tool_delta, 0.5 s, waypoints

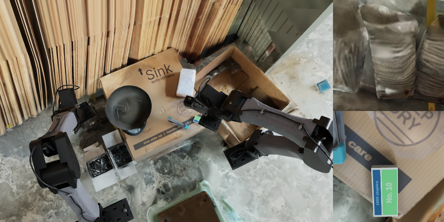R 150 974 230, -19 98 8, 41 0 91, 60. L -358 1101 267, -10 96 25, 82 -6 57, 59. Camera 1243, 0 97 25, 100 0 0

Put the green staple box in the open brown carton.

R500497544500499500499 L500500499500500500499
